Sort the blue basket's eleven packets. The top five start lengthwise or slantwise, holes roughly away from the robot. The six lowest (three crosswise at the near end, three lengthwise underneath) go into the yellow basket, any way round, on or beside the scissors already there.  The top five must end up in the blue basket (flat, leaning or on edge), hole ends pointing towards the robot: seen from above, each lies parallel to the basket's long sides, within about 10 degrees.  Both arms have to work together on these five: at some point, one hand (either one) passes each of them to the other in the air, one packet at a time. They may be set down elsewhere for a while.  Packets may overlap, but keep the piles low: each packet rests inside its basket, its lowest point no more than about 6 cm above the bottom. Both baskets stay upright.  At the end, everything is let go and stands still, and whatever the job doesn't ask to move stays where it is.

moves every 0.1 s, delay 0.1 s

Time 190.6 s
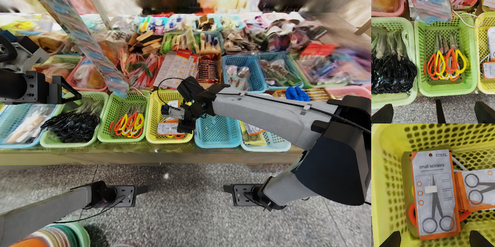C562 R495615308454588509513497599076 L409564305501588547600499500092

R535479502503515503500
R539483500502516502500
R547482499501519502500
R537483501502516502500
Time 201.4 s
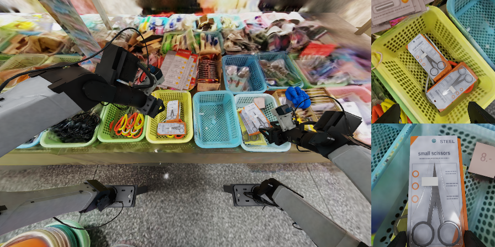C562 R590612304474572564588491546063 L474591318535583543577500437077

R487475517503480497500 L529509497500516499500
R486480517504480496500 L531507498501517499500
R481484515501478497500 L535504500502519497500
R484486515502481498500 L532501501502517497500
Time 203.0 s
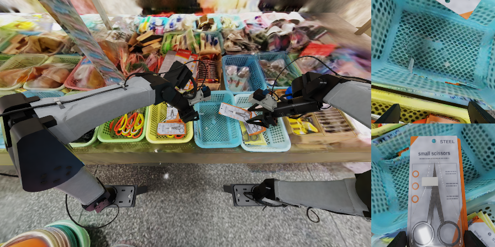C562 R567605313440578519531500595063 L515608320556582513524498403077

R489506512501484496500 L529496498501515496500
R491505511501486496500 L526493498501514496500
R491506510501487496500 L525491499502512496500
R492505509501488496500 L522492499502511496500
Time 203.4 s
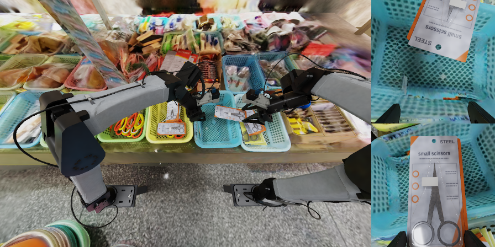C562 R563607314439579510518501598063 L522610319558581505512498401077

R495504509502491496500 L517492498501509496500
R496503509502493497500 L514492499501507496500
R496503508501493497500 L513491499501507497500
R496503508500493497500 L514491499501507497500
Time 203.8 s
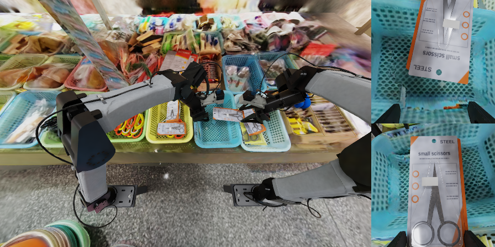C562 R562608315440579506511501599063 L525611319558581503507498400077

R495504508500493497500 L515492499501507497500
R495504508501493497500 L515493498500507497500
R496504507501494497500 L512493499500506497500
R497503507501496497500 L509492499500505496500
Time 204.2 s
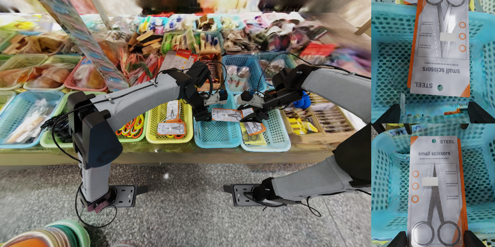C562 R561609315440580503507501600063 L529611319558581500503498400077

R498502507501497498500 L507491499500504496500
R498501507500497498500 L506490499501503496500
R498501507500497498500 L506491500500503497500
R498502507501497498500 L505491500500503497500
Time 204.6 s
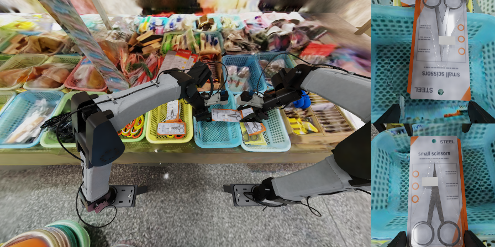C562 R561609316440580502506501600063 L529611319559581499502498400077

R498502504 L505492500501503497500
R499501503 L502496499
R500500503
hold
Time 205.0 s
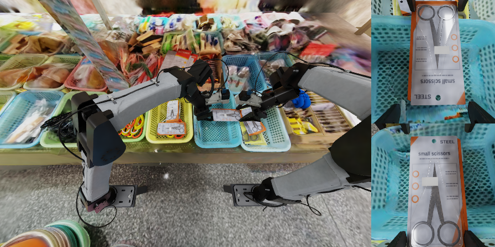C562 R561609316441581502504501600063 L530609319561579498499498400077

hold
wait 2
L504501500500500498500
L508502499500500497500
L509505498500500496500
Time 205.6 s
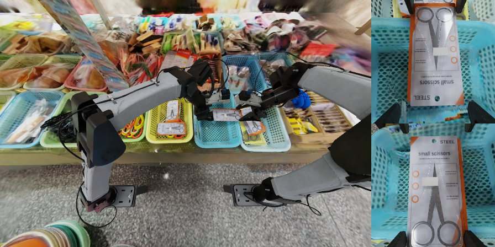C562 R561609317442581502504501600063 L532608319563578499498500400077

L508508495499500497500
L504512492497500499500
L503513492496499500500
L504512493496499499500
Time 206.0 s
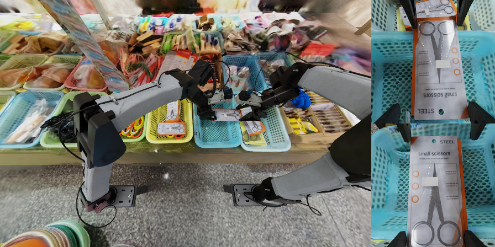C562 R561609317442581502504501600063 L535608319566575500497503400077

L503513493496499499500
L501513493496499501500
L498512493496499502500
L498511494496499502500
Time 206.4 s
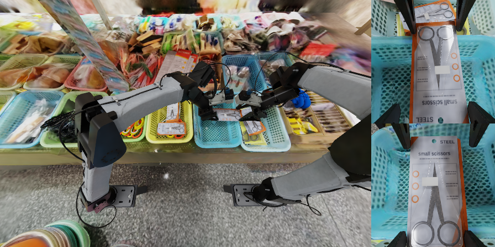C562 R561609317442581502504501600063 L536608319568573500497503400077

L497511495496499502500
L497511495496499502500
L497511495496498502500
L497510496497499502500
L499506497
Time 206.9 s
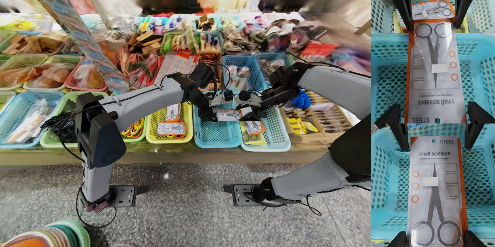C562 R561609317442581502504501600063 L536611318567574498498500400077

hold
hold
hold
hold
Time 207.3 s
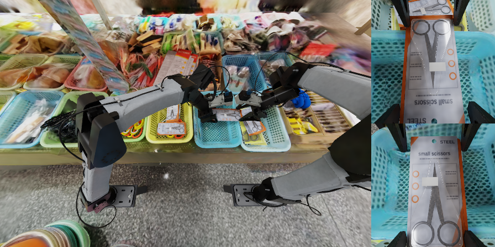C562 R561609317442581502504501600063 L536611317567574498498499400077

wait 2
L500500501500500500494
L500500501500500500494
L500500501500500500488
L500500501500500500488
L500500501500500500488
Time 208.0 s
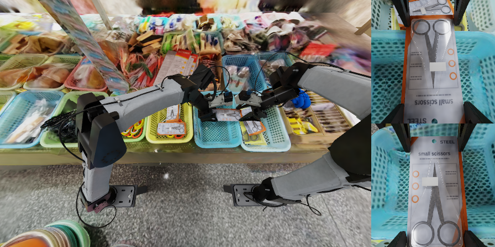C562 R561609316442581501503501600063 L536611318567574498498500400064

L500500500500500500488
L500500500500500500494
L500500500500500500494
L500500500500500500494
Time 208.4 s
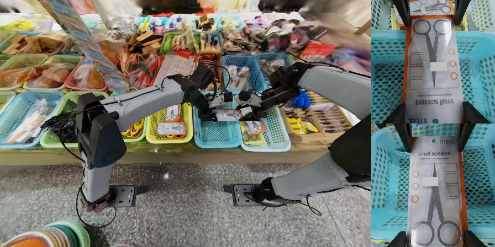C562 R561609316442581501503501600063 L536611318567574498498500400064

L500500500500500500504
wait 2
R500500500500500500514
R500500500500500500513
R500500500500500500507
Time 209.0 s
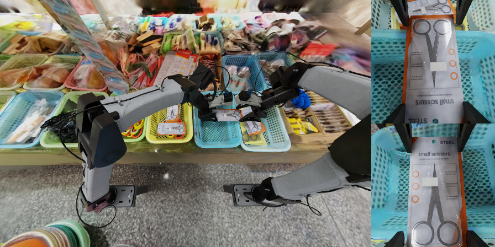C562 R561609316442581501503501600075 L536612318567574498498499400064

hold
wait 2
R508493499
R516486499500501500500
R522485498501507500500
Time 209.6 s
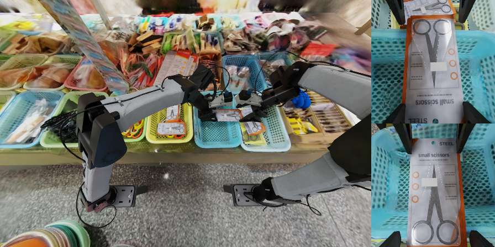C562 R561607316441581501503501600075 L536612318567574498498499400064

R527489497502513500500
R525492493502519501500 L500497500500496499500
R521493489502523501500 L500496500500493499500
R519494486501526502500 L499494499499487500500
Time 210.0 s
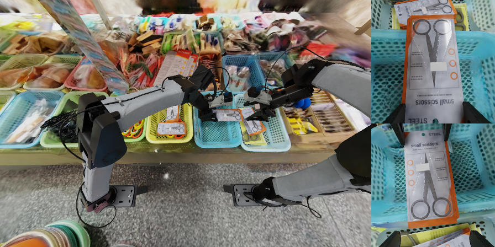C562 R569605317443581513518497598075 L536613318567574499500498400064

R518496485500527503500 L499486499500482500500
R519498485499528503500 L498476501501477499500
R519499485499528503500 L497470503502473498500
R519500484498528503500 L496470505502471498500
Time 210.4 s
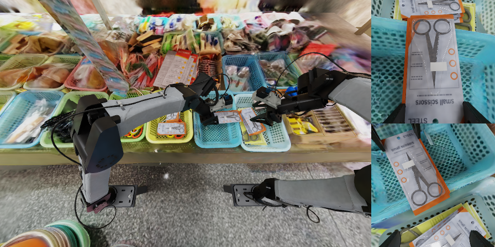C562 R575604315448580531543492590075 L537614316566574508516496401064

R520501484498529503500 L495474506501470498500
R521502484498529503500 L494478507501469498500
R522503484498529502500 L493480507502468498500
R522508484498529502500 L493480507502468498500
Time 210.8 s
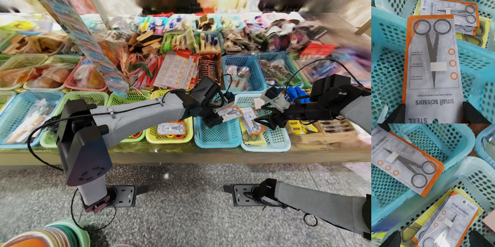C562 R581603313457577547565491575075 L538613315562575523540495409064

R522513484498530501500 L493479508503468497500
R521525483497530501500 L493478510504467497500
R520533484497531501500 L491478510504467496500
R519539483496529502500 L491477510505467496500
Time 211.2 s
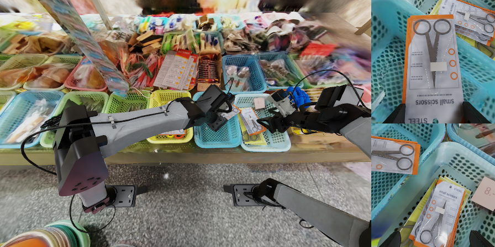C562 R586607312471574560582487555075 L539613314553575538563495422064

R518540483495528502500 L491477510505467496500
R517534485495525501500 L491480510505467496500
R515529486496522501500 L492481511506466495500
R511519488497516500500 L495490513507466494500
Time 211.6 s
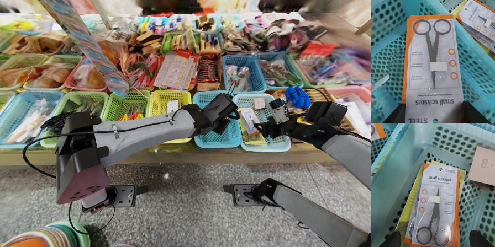C562 R590617311484574565593489536075 L537612313541575551581495442064

R508512489497511500500 L495504514507466495500
R506507491498507499500 L493523513505467498500
R506506492498505498500 L492532512505467498500
R505506492498504498500 L493529512506468497500
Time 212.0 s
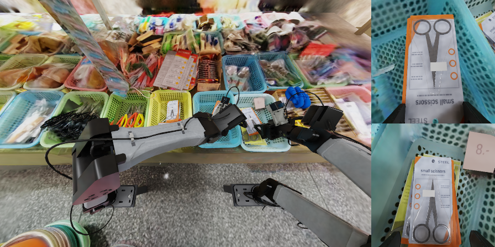C562 R591618310487575565595491530075 L537621313526574562594495467064

R505505492499504498500 L494522511507470497500
R503504494499503499500 L495507512508477496500
R502503497 L497502512509480496500
R502502498 L497500511509482497500
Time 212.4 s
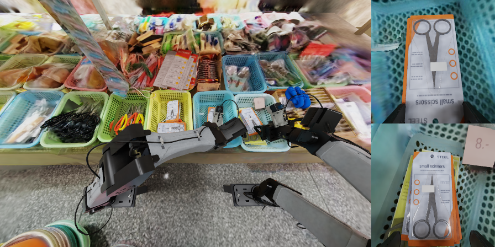C562 R592620308489576564595490528075 L536631313512574567599495487064

R501501499 L498498510508485497500
L497501509507489498500
L497500509507493499500
L498500509507495500500
